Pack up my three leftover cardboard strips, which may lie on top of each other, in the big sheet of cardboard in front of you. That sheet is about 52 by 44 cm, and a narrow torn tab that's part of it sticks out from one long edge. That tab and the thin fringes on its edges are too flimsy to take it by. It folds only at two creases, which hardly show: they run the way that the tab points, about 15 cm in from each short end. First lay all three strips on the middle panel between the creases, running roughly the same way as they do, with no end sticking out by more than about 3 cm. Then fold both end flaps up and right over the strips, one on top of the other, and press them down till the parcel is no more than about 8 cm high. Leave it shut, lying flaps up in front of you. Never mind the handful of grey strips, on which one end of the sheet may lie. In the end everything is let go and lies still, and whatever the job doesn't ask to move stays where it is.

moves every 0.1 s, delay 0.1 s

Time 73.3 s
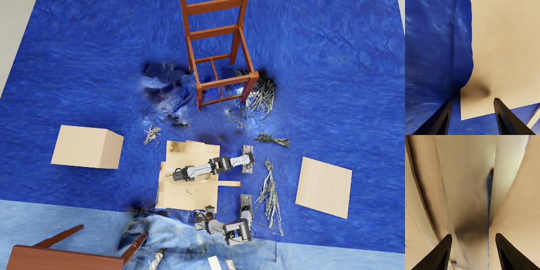C578 R478846249505600500493500600065 L513849182500598520502480598063

R495484499499499504500 L505504503
R496488499 L505504503
R499495499 L505504503
L505504503
R501502500 L505504503
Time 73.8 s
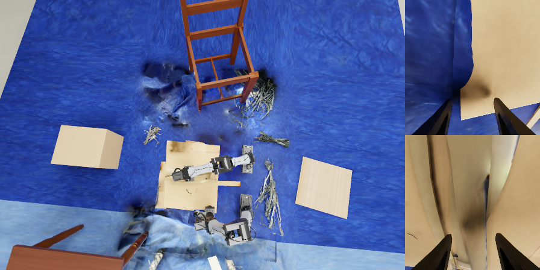C578 R476841249502600499492501600065 L513849182500598520502480598063

R501502501 L505504503
R501502500 L505504503
R501502500 L505504503
R501502500 L505504503
R501502500 L505504503
R501502500 L505504503
R501502500 L505504503
R501502500 L505504503
R507507501500498499500 L505504503
R513511502500497499500 L505504503
R517512502500496498500 L505504503
R514511502500497498500 L505504503
R506508500 L505504503
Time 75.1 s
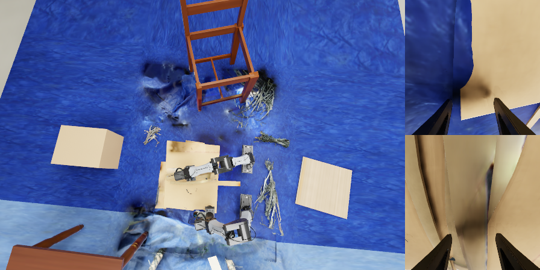C578 R479845249503600500490501600065 L513849182500598520502480598063

R503507499 L505504503
R504506499 L505504503
R505509500 L505504503
R506512500 L505504503
R506514500 L505504503
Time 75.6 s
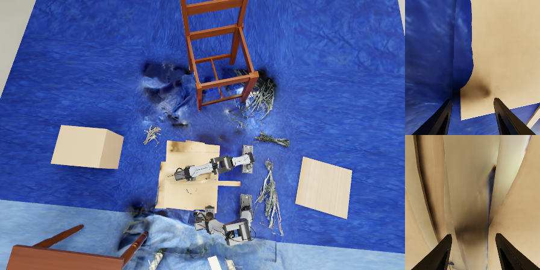C578 R478846249501600499489501599065 L513849182500598520502480598063

R508515500 L505504503
R509514501501499497500 L505504503
R510514501501499496500 L505504503
R510514501501499496500 L505504503
R510513501501499496500 L505504503
